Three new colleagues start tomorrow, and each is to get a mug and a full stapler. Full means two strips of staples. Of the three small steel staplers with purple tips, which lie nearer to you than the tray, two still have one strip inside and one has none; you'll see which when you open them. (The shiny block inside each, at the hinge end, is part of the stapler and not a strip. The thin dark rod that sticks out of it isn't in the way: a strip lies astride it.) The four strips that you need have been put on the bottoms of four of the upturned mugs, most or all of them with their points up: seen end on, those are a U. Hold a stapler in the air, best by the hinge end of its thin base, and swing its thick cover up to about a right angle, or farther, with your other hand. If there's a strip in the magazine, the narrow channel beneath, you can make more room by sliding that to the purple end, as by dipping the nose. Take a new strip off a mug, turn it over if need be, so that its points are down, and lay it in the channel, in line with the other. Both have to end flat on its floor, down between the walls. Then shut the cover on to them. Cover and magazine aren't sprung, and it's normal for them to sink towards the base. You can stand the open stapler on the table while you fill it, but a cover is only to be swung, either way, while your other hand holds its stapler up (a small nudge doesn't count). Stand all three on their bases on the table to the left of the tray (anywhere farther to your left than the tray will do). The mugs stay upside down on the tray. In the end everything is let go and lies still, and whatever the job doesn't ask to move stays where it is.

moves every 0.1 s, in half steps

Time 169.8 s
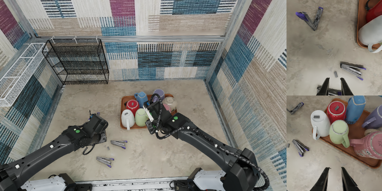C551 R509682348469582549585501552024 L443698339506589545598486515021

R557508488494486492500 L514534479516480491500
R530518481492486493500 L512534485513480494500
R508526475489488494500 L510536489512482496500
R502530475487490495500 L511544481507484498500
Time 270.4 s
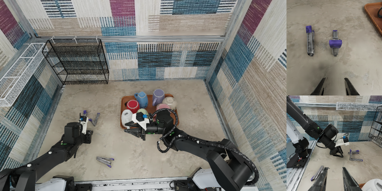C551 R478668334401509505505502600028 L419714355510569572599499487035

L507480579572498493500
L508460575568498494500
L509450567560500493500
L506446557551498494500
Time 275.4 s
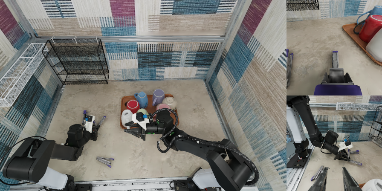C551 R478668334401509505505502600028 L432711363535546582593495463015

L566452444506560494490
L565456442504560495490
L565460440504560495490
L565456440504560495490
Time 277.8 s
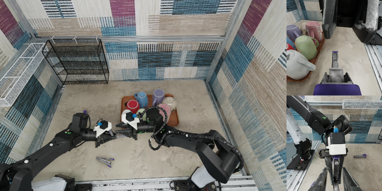C551 R468668333401510496497502600028 L466688333590542512515496401015

L509476493505510491490
L509476493505510491490
L508476494505510491490
L508476494505510491490
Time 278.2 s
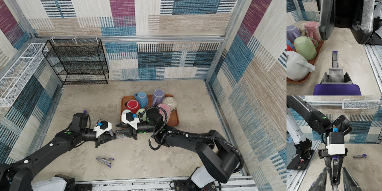C551 R468668333401510496497502600028 L467687333590542511514497401015

L508478496505508491490
L505486498502506494490
L503494499
hold
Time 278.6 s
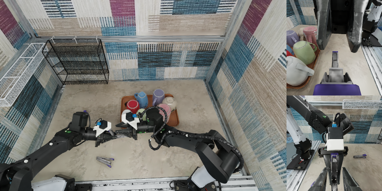C551 R468668333401510496497502600028 L468685332592538509510498401015

hold
hold
hold
R488502498498498499500
R475504498498494499500
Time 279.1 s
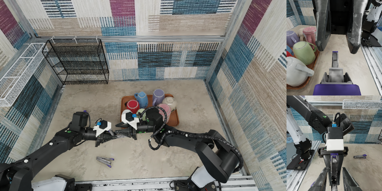C551 R467668333401510496496502600028 L468685332592538508510498401015

R461506495498492499500
R455506495498490499500
R458504494498490499500
R461500495500492500500
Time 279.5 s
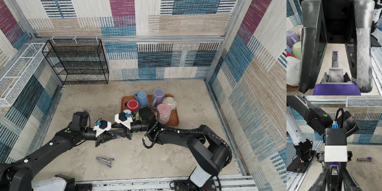C551 R459670332401510491491503600028 L468685332592538508510498401015

R478500497500496500495
R489502496500498500495
R499502497498500499495
R500502500498500499495
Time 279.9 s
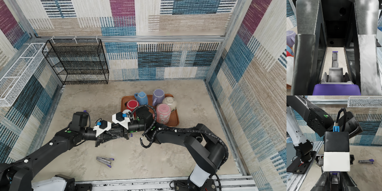C551 R457669332401510489489502599022 L468685332592538508510498401015

R501502498498500499495
R501502498500500500495
R501502498500500500495
R501502498500500500495
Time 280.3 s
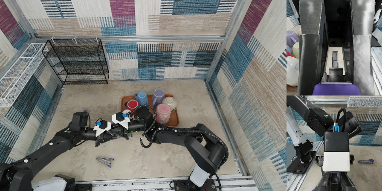C551 R457669332401510489489502599017 L468685332592538508510498401015

R501502498500500500495
R501502498500500500495
R501502498500500500508
hold
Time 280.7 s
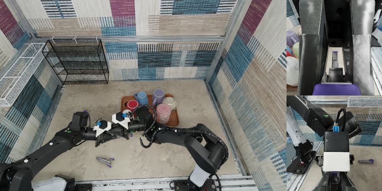C551 R457669332401510489489502599017 L468685332592538508510498401015

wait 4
R514508496496496494500
R530516493491494489500
R550522496489494482500
R570528494490494475500
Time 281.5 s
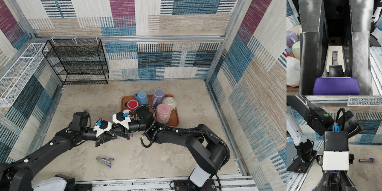C551 R459670332401512489489503599017 L468685332592539508510498400015

R584534497493494472500
R584542497493496472500
R577550497496496473500
R570554499500496475500
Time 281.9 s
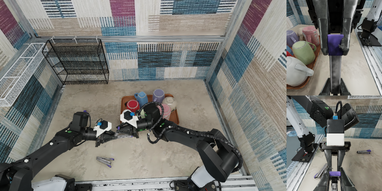C551 R469672333403521488489503599017 L468685332592539508510498400016

R561560500500496481500
R552560501501498485500
R544556500501500490500 L501496498
R537554498499500491500 L501496496
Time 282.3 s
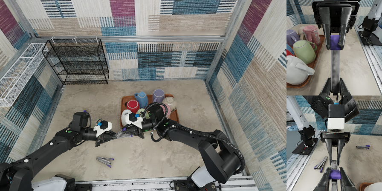C551 R475676334404524488488501599018 L468686332591540509510499401015

R528550497497500490500 L501494496
R525550496495500490500 L501494496
R522550497495502490500 L501494496
R522554497493502489500 L501494496
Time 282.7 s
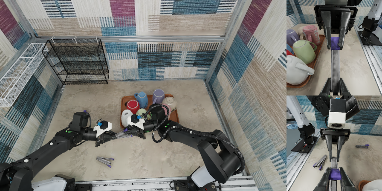C551 R476678334404524488488499599018 L468686332591540509510498401015

R522556497491502489500 L501494496
R522558497491500489500 L501494498
R520556496489500488500 L501494498
R518554496490500486500 L503494499
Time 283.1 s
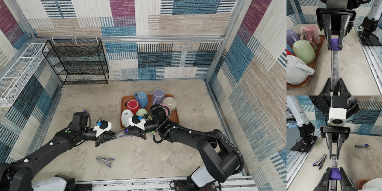C551 R477679335403523489488497599018 L467686332591540509511498401015

R516550495490502486500 L503496497
R515548494490502486500 L503496497
R514548496487502487500 L503496497
R516546497487502487500 L503496497
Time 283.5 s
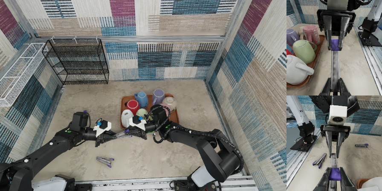C551 R478680335403523489488497599018 L467685332591540509511497401015

R514544496487502487500 L503496499
R510536495489502488500 L503496499
R506524496491502490500 L503496499
R501512496494500494500 L503496499
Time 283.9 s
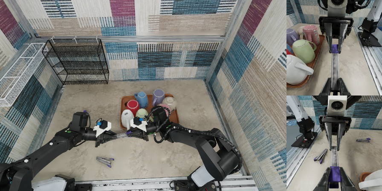C551 R480685335405528489489502599018 L467685332592539509511496401015

R499504497 L502496501
R496498499
R496496499
R496496499
R496496499
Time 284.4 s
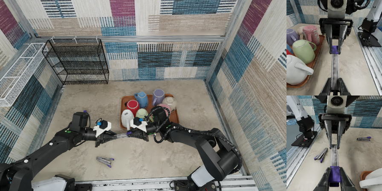C551 R480686334405529489489502599017 L467685332592539509511496401015

R496496499
R496496499
R496496499
R496496499
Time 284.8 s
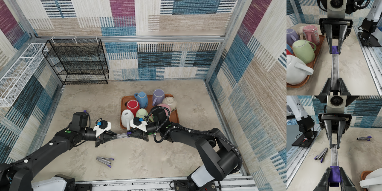C551 R480686334405529489489503599017 L467685332592539509511496401015

R496496499
R496496499501500503514
R498496499499500502512
R499492502501500503507
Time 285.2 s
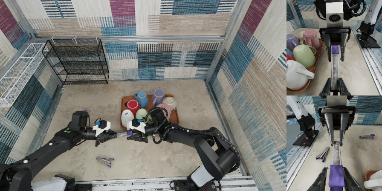C551 R479688333406531487488506599029 L468682332593535508508500400015

R505480510506502506500 L495518502495494507490
R505478510508502507500 L493522502493494508490
R504478508508502507500 L494522500493494508490
R504478508508500507500 L494522500493494508490
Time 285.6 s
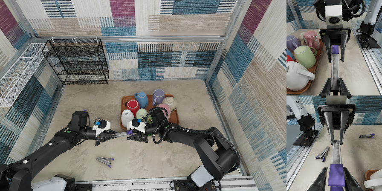C551 R479688333406531487489506599029 L468682332593535508508501400015

R502480505508500507500 L494522500493494508490
R530476504508508507500 L494518498494496506490
R558474505508516507500 L497514497494496504490
R552480503504514506500 L499510497
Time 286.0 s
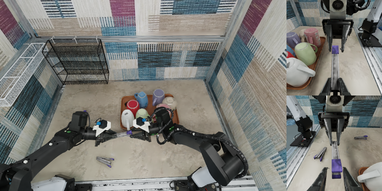C551 R485684335404528495495501600029 L467684333592538510511499401015

R542500502501512496492 L483508507499488502490
R532524500494512485492 L468506519502480501490
R505552485493516472495 L450502529504468499490
R478570473496520463500 L439496542507460498490
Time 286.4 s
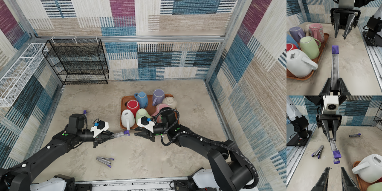C551 R489683336405530501501500600022 L464686333590540516518498402016

R465570473498518463500 L446494539507464498490
R459578471497522459500 L446494539507464498490
R460578480500528458500 L442494539507462498490
R464574481499526461500 L445494536507466498490
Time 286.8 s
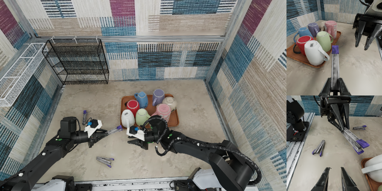C551 R481690329411544507506497600022 L455688338585540533537498407016

R463574479496522463500 L446492539507466498490
R461572478496522463500 L446494541507464498490
R455562472495518465500 L444496540508464501490
R449554470496516469500 L440494539508462501490
